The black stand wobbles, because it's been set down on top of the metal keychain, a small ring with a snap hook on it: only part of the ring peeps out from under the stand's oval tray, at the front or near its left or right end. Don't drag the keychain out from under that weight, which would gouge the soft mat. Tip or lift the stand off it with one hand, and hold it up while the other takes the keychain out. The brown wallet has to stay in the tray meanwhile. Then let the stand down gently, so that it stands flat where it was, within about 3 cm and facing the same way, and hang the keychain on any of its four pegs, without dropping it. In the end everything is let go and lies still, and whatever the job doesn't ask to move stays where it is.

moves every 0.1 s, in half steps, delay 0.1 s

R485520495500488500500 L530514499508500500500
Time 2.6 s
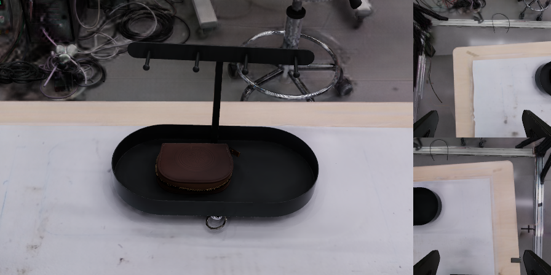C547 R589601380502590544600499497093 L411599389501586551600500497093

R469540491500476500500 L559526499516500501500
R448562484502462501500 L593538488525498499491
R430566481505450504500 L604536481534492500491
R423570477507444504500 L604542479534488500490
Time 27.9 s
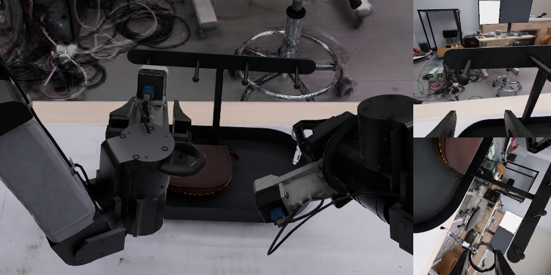C547 R535641386463540584454413521030 L484642400505506600600503495056

R482450518513498506500 L458476494504510495500
R483454514511498505500 L468478495502510494500
R483456514509498505500 L470478495502508494500
R483454516511498505500 L468478495502506494500
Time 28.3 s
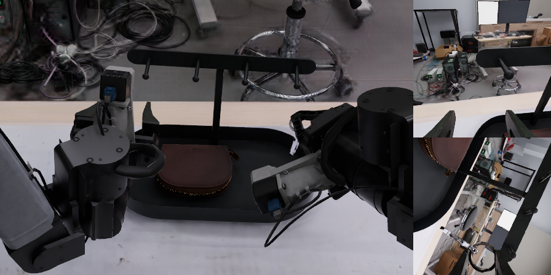C547 R534638387463537585456412519030 L477641398508506599600503492056

R483456514511498505500 L472480496504506495500
R484458512509498505500 L478484497504506495500
R486458512509496505500 L480484498504506495500
R486458512509496505500 L482482499504504495500
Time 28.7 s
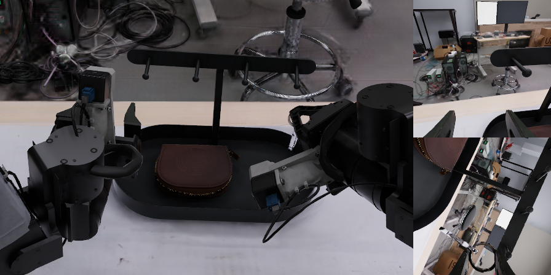C547 R534637388462536585456412518030 L472641397510506599599503489056

R484460510510496503500 L482480499504504495500
R484460512510496503500 L482480499504504495500
R484458512510496503500 L484480499504504495500
R484460510510496503500 L491482502504502495500
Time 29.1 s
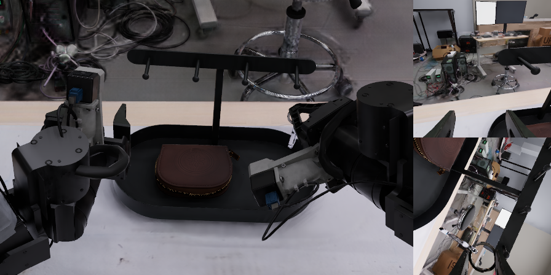C547 R534636388462535586456412517030 L470640396512506599599503488056

R485462508509496505500 L496484501502502494500
R485462508507496504500 L498484501
R485464508508496502500 L495484503502500494500
R488472507506498502500 L495484503504500495500
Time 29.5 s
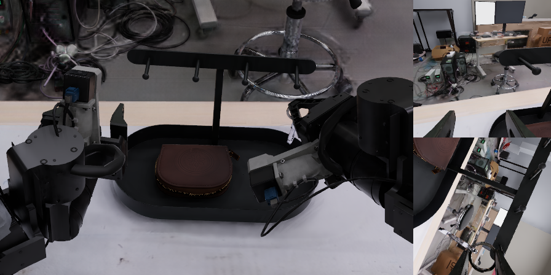C547 R533633390462533586457411515030 L470639396512506599599503487056

R493488502 L497490503
R496496499 L498494501
R496498499 L500496500
hold
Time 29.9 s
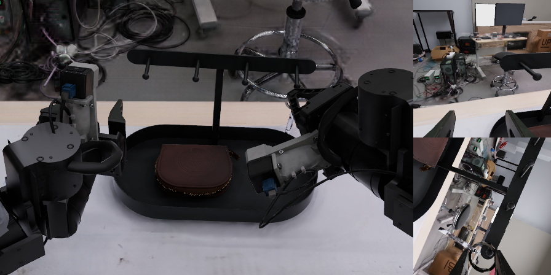C547 R532632390461532587458411514030 L469638397513505599599502487056

hold
hold
hold
hold
